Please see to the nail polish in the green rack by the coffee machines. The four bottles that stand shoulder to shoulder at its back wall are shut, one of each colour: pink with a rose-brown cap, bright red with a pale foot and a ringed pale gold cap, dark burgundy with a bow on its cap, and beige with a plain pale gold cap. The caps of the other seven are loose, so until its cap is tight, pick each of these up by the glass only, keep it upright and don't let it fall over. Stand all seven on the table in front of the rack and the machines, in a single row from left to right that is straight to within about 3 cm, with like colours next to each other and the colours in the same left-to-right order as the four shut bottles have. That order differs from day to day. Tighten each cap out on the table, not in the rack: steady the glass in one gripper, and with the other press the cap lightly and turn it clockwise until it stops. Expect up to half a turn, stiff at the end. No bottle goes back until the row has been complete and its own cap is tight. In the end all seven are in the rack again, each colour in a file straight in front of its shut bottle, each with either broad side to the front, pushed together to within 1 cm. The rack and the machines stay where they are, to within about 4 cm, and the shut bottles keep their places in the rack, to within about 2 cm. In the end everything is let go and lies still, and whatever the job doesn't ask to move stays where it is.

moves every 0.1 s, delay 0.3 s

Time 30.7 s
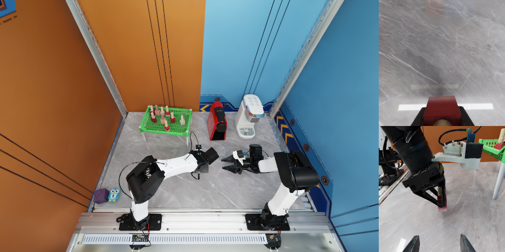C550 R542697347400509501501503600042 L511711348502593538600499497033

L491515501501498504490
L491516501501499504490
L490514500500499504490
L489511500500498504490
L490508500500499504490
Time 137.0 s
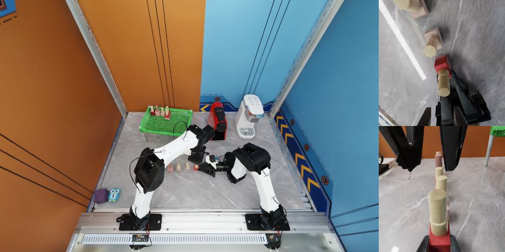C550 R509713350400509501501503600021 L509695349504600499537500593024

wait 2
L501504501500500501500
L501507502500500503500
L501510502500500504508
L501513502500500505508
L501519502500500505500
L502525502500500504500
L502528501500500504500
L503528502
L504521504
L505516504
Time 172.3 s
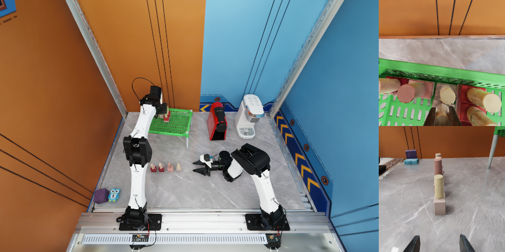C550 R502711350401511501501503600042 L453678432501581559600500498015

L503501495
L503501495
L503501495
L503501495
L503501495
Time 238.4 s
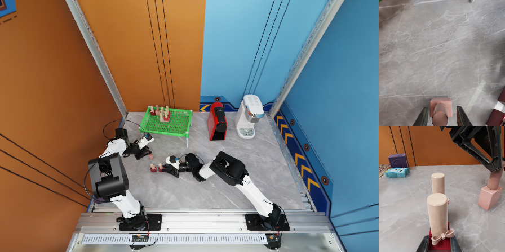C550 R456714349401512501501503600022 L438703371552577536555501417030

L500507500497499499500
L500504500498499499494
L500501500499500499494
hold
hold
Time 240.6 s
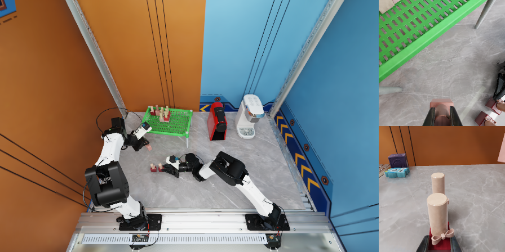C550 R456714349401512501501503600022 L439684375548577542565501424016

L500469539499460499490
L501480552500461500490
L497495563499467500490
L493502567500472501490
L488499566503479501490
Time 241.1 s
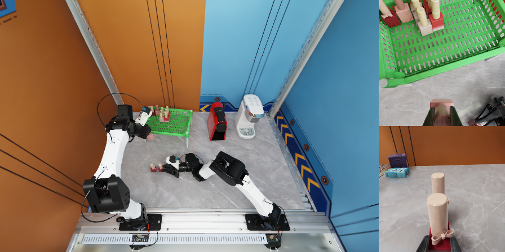C550 R456714349401512501501503600022 L445663382527578557591499458016

L487494563505485501490
L488492560505491501490
L491494558504494502490
L492498549502496502490
L492502540501496502490
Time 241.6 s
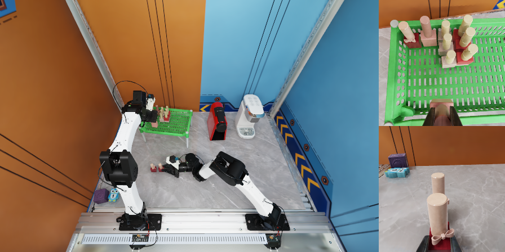C550 R456714349401512501501503600022 L446665408513580559598498480016

L493502522500496501490
L493501508499497501490
L493500500499497502490
L493497501501497502490
L493497504502497502490
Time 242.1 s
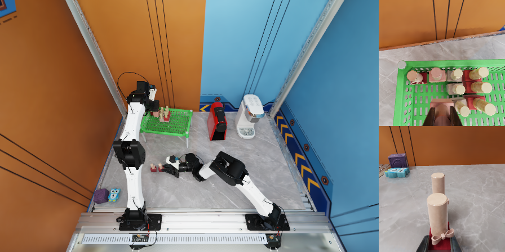C550 R456714349401512501501503600022 L446665426512578561598499482016

L493497505502497502490
L494497504502497501490
L495498504502498501490
L496499503
L497499503
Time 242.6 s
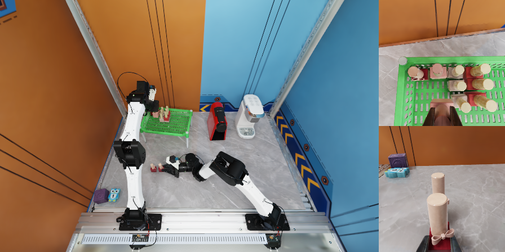C550 R456714349401512501501503600022 L445665425511579560599499483016

L498500503
L499500502
hold
hold
hold
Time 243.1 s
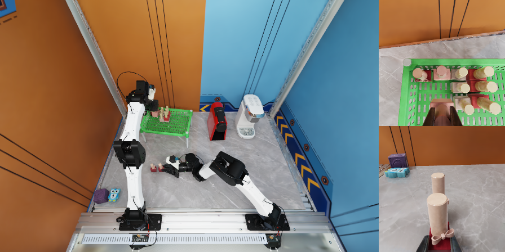C550 R456714349401512501501503600022 L444665426509579561599500485016

hold
hold
hold
hold
L502505504501499499490
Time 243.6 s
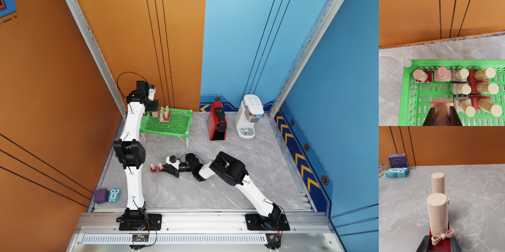C550 R456714349401512501501503600022 L444665426509579561599500485016

L503510508
L503514511502498500490
L504511514503498500490
L505512515503498500490
L507509515
L507511514
L509514513
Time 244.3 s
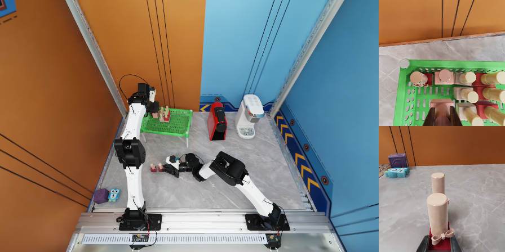C550 R456714349401512501501503600022 L444670429508579561599500487016

L508510510
L507504507
L506499505
L506500504
L506501502
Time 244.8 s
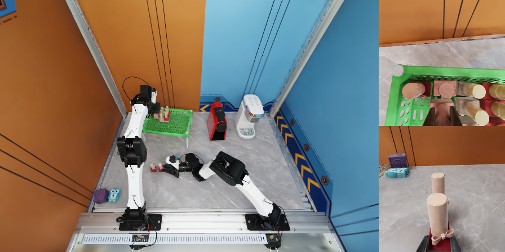C550 R456714349401512501501503600022 L444676432507579561599499489016

L506501500
L506501499
L506501499
L506501498
L506501498
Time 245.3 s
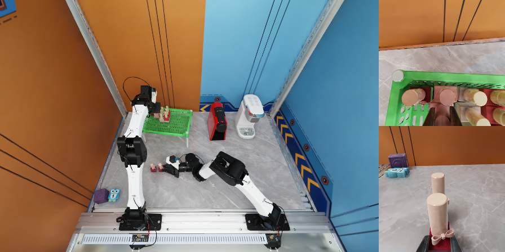C550 R456714349401512501501503600022 L444676434507577563599500489016

L506501499
L505501499
L504501499
L504501499
L504501499
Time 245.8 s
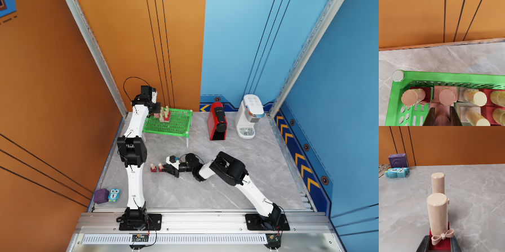C550 R456714349401512501501503600022 L444676434506577563599501489016

L504501499
L504501499
L503501499
L503501499
L503501499
L503501499
L503501499
L503501499
L502501499
hold
L494501500
L491501500
L492500500
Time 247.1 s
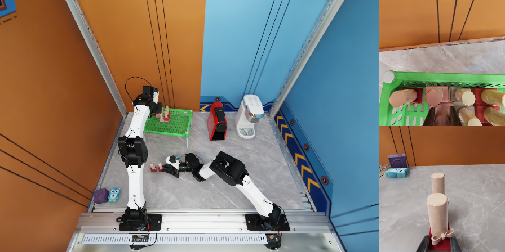C550 R456714349401512501501503600022 L448676433509577563599500487016

L494501500
L494500500
L494501500
L492502500
L490504500
L490504500500499501514
L491504500500499501509
L492504500500499502507
L495497501
L496496502
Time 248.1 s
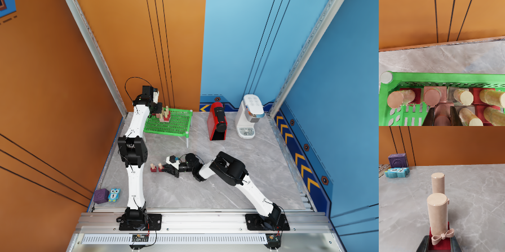C550 R456714349401512501501503600022 L448676433510577563599498486017

L496495502
L497496501
L496487494
L495478486
L494465475
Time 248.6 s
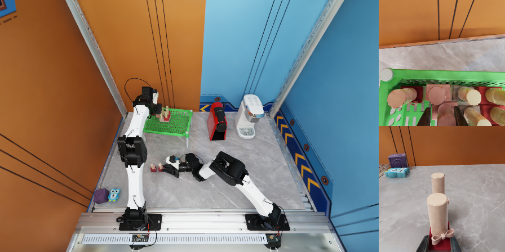C550 R456714349401512501501503600022 L446678433510578562599498487024

L495450467
L497450451501495498500
L499459438497489495500
L505483431490479491500
L511499433486470488500
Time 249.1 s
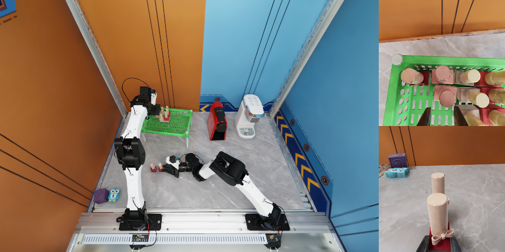C550 R456714349401512501501503600022 L444673426507579561599500488024

L515512435483464486500
L517518433481462485500
L514517431481459485500
L511513429481457485500
L510512428482457485500
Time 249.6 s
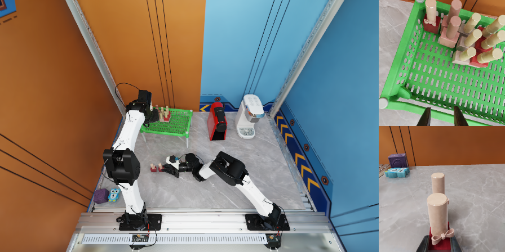C550 R456714349401512501501503600022 L446669401499586550598491517024

L511515428481457486500
L512524428480457486500
L514531430479457485500
L515541433480458485500
L516545438481460485500
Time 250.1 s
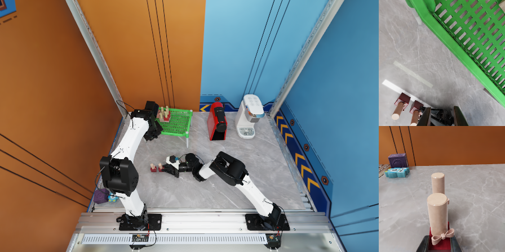C550 R456714349401512501501503600022 L450676379496596529579485559024

L516539451485466487500
L516530466490472489500
L514513484495481492500
L511502493498489494500
L509495498500494496500
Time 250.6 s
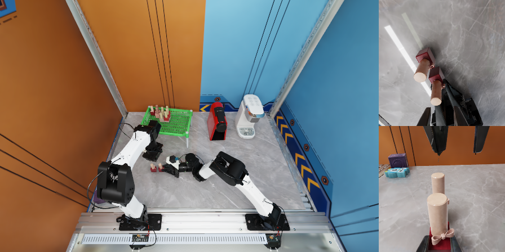C550 R456714349401512501501503600022 L453696353502600501538498593024

L507495496499497497500
L505495494
L505495494
L504495494
L503497494
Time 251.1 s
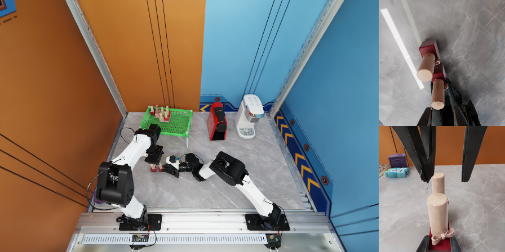C550 R456714349401512501501503600022 L454699351507600500526498596024

L501497496
L500498498
L500498500
L500498501
L500498502
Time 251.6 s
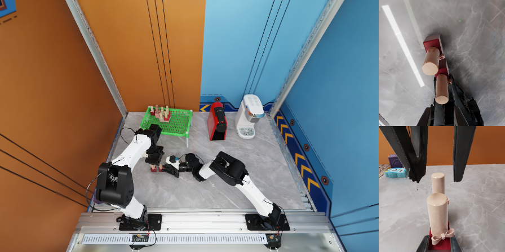C550 R456714349401512501501503600022 L456698350508600499525499597024

hold
hold
hold
hold
L500502501501500502500
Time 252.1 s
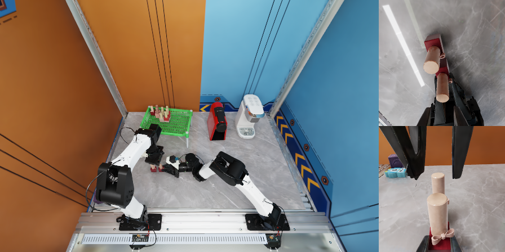C550 R456714349401512501501503600022 L456698350508600499525499597024

L501504501501500504500
L502506501501500506507
L500507501501499507507
L498507502500499506500
L496507502500498504500
L496513503500499503500
L496520502
L496524502
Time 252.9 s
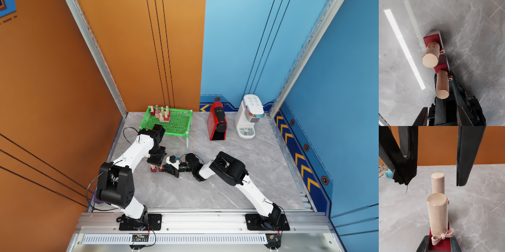C550 R456714349401512501501503600022 L457698349504600499526500596031

L496525500499499503500
L497520502
L497516502
L497513501
L497513500498500502500
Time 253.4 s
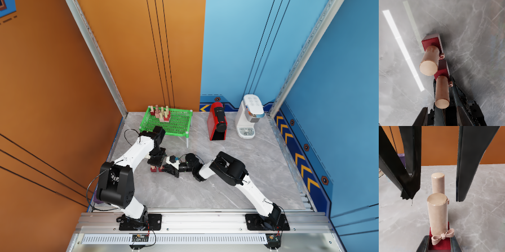C550 R456714349401512501501503600022 L457701349504600500526499597031

L497513499497500502500
L496513498497500502495
L497511498497500502495
L497506499
L499502501
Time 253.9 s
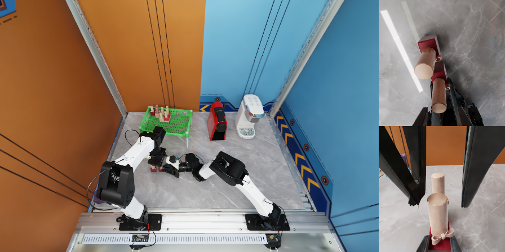C550 R456714349401512501501503600022 L457702350503600501526498597030

hold
hold
L500500500500500500474
L500500500500500500474
L500500500500500500485
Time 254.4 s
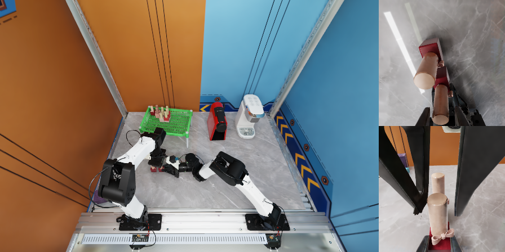C550 R456714349401512501501503600022 L457705350502600499526500597026

L500500500500500500485
L500500500500500500485
L499501500501519498490
L499502500501538496490
L500502499502554496490
L500502499502562497490
L500502500502547498490
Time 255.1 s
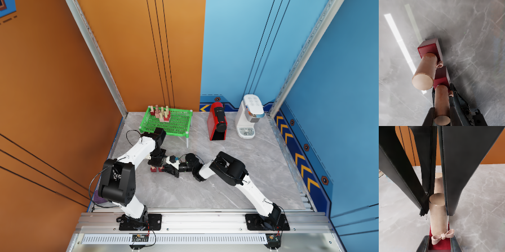C550 R456714349401512501501503600022 L457705350502600499533500594016

L500501500502529499490
L500500500501515499514
L500500500501507499507
L500500500501504499505
L502500500501502498500
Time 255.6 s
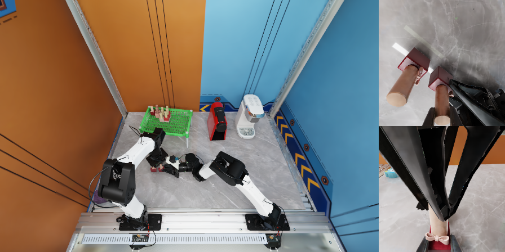C550 R456714349401512501501503600022 L457705349504600498577498564016

L502499501
L502498501
L501498501
L501497501500480498500
L501496501499461498500
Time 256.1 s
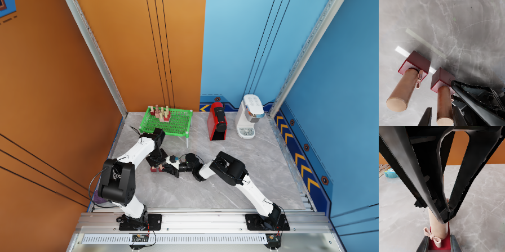C550 R456714349401512501501503600022 L456706349503600498580499560023

L501496501499446501500
L501496501499437504500
L500496501499452504500
L499496501500469504500
L498496501500483503500
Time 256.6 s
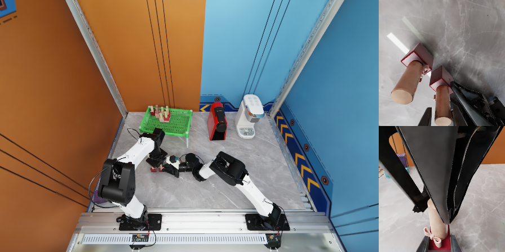C550 R456714349401512501501503600022 L457706349505600498557499582023

L498496501500491503500
L498496501501495503500
L498496501501497503478
L498496501500498503478
L498496501500499502485
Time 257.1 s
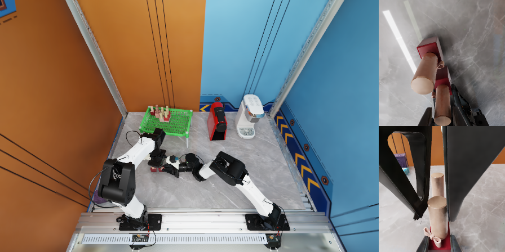C550 R456714349401512501501503600022 L457706349504600499528500596023

L499497501500500501485
L499498501500500501485
R501502500 L499503501
R501502500 L499508501
R501503500 L499508501501505500490
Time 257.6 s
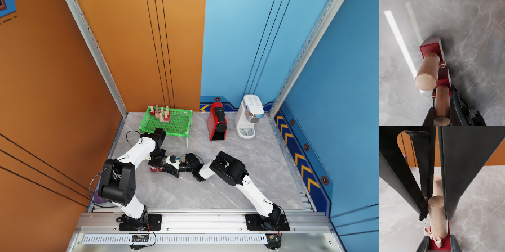C550 R456713349401511501501502600022 L457705349502600499525501597016

R501503500 L499508501501509499490
R501503500 L499508501501528498490
L499507501502547496490
L500506501502561497490
L500506501502568498490
L500504501502571500490
L501502501502573501490
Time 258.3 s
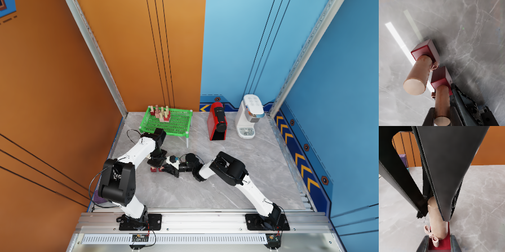C550 R456713349401512501501502600022 L457705349503600499549500587016

L500502501503575499490
L499502501503576496490
L500500500500500500490
R500501498 L500500500500500500490
R500501498 L500500500500494500490
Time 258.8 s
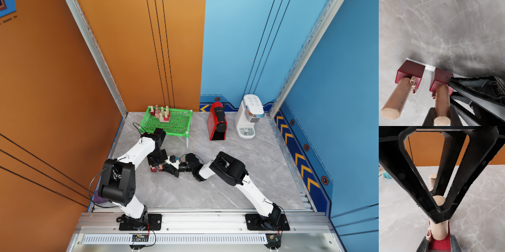C550 R456714350401512502502502600022 L457706349502600499594498535016

R500500501 L499500503
R500500501 L500500503
L500500503
L502500503502508500490
L503500504502515500490
L503500504502521500490
L502500504502525499490
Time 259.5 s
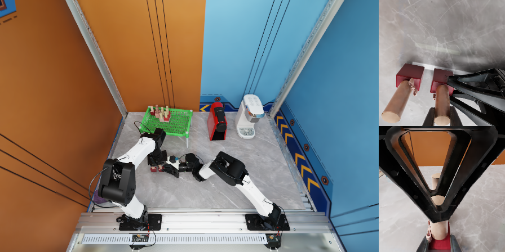C550 R456714349401512501501502600022 L457706348502600498598499520016

L501500504502529499490
L501500503502531498490
L502500502502533498490
L502500501502534497490
R500500498 L502500500501534497490
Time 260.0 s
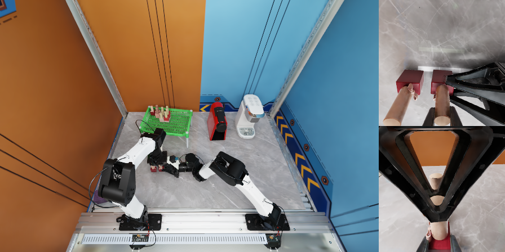C550 R456714350401512502502502600022 L456706349502600499600498505016

R500500498 L502500500501534497490
R500500498 L502500500502534496490
R500500498 L502500500502534496490
R500500498 L503500500502528496490
R500500497 L503500500501521497490
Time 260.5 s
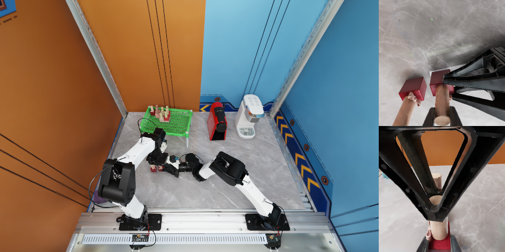C550 R456714350401512503503503600022 L456706349502600499596498473016

R500500498 L502500500501514497514
R500500498 L502500500501511497508
L502500500501508497505
R500500502 L502500500501505497500
R500500504 L502500501501502498500
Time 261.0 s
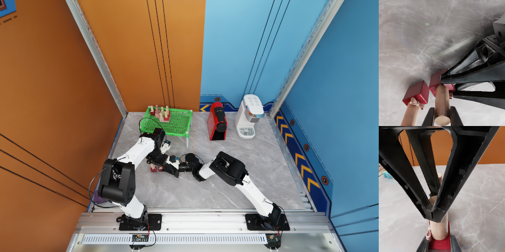C550 R456714349401512501501503600022 L456706349503600499588497453021

R500500504
R500500504
R500500504501503500521 L502500500500486496500
R500500504501502500521 L502501499498473493500
R500499503501502501518 L502501498496462493500
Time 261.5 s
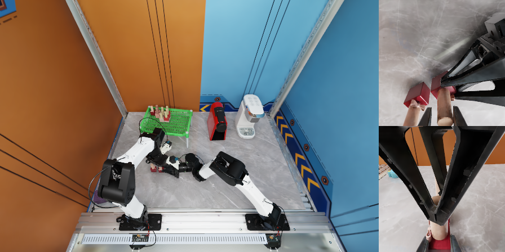C550 R456714348401512499499503600022 L456705349504600499585496447023

R500497503 L503502498495457494500
R507495503 L504504499511467495500
R514492502 L504505500528477497500
R520490501 L503503503543486499500
R522488501 L504498516551490501500
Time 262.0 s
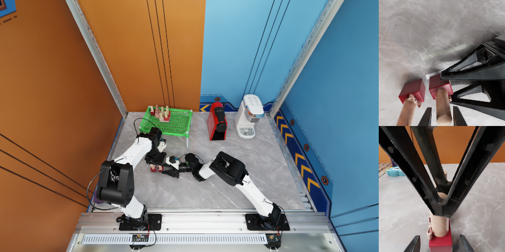C550 R456714348401513500500503600041 L456705350510599501597491476023

R515488502 L503496527548491501500
R508487501 L502493530541492501500
R502487499501498502500 L501489529529492500500
R501487499501498502500 L501487525519494499500
R501487499501498502500 L501488520512495499500
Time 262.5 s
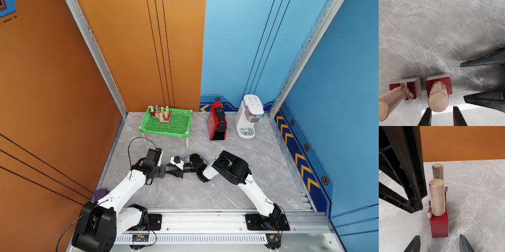C550 R463715349401514502503503600041 L456710344509589545599498485023

R500487499501498502500 L501493513507496499500
R500487499501498503500 L501497508504497500500
R499487499502498503500 L501499506503497500500
R499488500502499503500 L501500504
R498490500502500503500 L501502502
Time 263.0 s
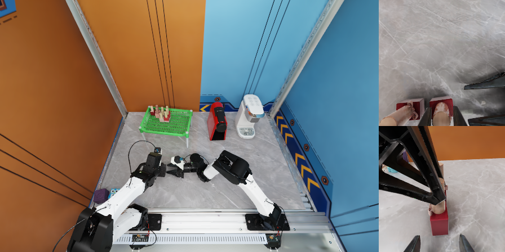C550 R463715349401515502502504600041 L456707349507579561599500489023

R499494500 L500503500
R499496500 L500503499
R499498500 L500502499
hold
L500501499499501500478
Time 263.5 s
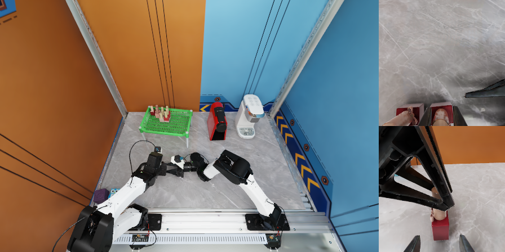C550 R463712349401513501501503600041 L457706351505577564600500491023

L500500499499501500478
L500500499499501500485
R500502501 L501501499499501500486
R500502501 L501501499499501500486
R500502500 L501489501
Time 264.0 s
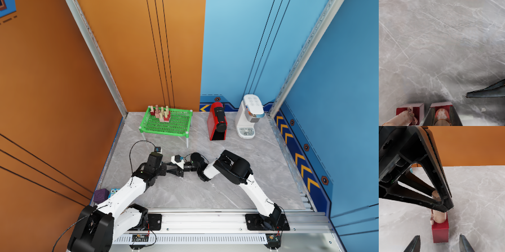C550 R463711349401511501501502600041 L457707351505577564600500492016

L500477502
L499455507
R501502501 L498436513
L492426516502502499490
L487429514
L483437513498504501490
L484443515496505502490
